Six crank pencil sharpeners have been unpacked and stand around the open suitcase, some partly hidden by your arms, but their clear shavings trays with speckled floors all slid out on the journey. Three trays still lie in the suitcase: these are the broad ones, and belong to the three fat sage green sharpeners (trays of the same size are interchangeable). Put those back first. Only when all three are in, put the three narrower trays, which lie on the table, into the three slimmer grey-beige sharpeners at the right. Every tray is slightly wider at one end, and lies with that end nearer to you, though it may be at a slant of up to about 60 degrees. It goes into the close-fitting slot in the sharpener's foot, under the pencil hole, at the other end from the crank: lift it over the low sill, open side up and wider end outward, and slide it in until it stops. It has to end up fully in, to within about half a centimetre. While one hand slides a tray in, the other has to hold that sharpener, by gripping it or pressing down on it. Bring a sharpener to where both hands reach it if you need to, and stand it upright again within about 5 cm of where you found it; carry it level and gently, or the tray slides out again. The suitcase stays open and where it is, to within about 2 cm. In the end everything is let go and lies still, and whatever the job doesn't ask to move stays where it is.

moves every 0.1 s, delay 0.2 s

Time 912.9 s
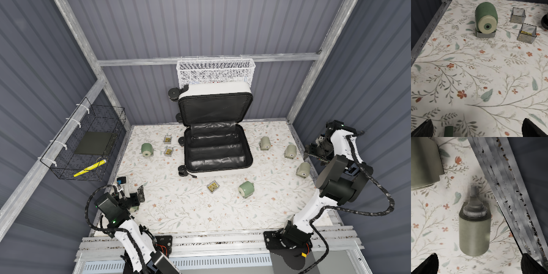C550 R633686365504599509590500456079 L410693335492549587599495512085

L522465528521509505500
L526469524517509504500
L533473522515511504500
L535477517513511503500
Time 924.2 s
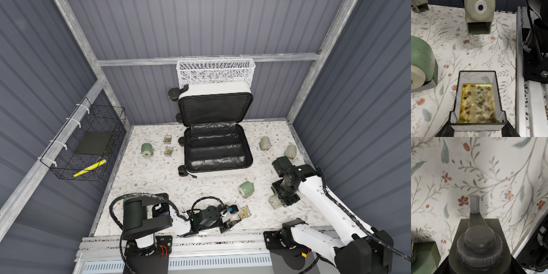C550 R580692319508600505539501408048 L533703305588539527529500404046

R496497489500509498490 L515494500500501497490
R494497489500507498490 L516494501500501497490
R496497490500506498490 L515493501500501497490
R497497491500506498490 L515490500500501496490
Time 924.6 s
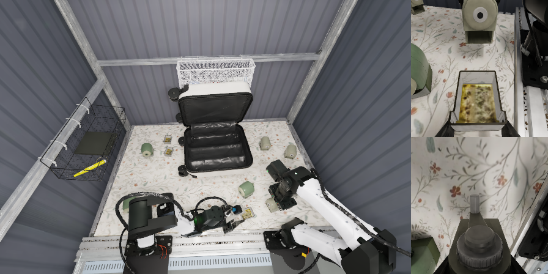C550 R576692315508600504530501405048 L537704305588539526528500404046

R498498491500505498490 L515490500500501496490
R498498491500505498490 L515491500500501496490
R498498491500505498490 L514491500500501496490
R501497493500504498490 L512491500500501496490
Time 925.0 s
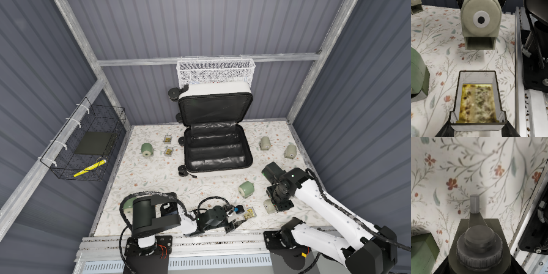C550 R573692314509600504527501404048 L539704305588539525528500404046

R504497494499503498490 L511489499500501496490
R505497495499502498490 L510489499500501496490
R505497496 L510489499500501496490
R505497496 L509489500500501496490
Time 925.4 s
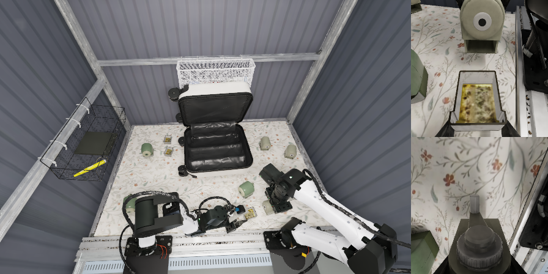C550 R571692313509600504524502403048 L540705305588539525528500404046

R505497496 L509489500500501496490
R505497497 L508491499500501497490
R503498498 L505495499
R502498500 L502498499
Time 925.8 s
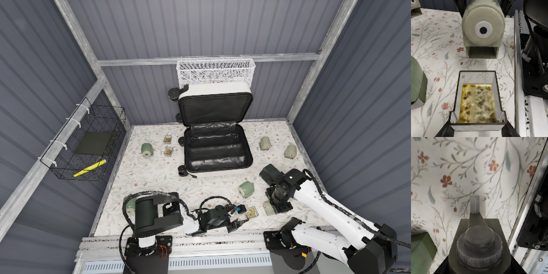C550 R572692312510600503524500403048 L542703305589538525527500404046

R502498501
R501499502
R500499502
R499499502
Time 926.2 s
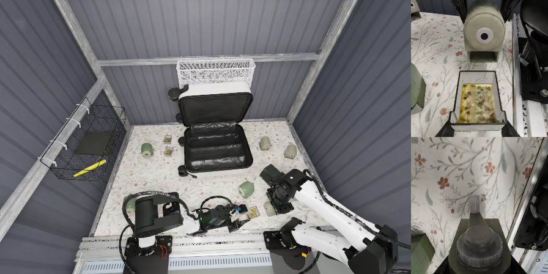C550 R573692311511599502523500403048 L543702305590536524527499404046

R499499502
R499499502
R499499502
R499499502
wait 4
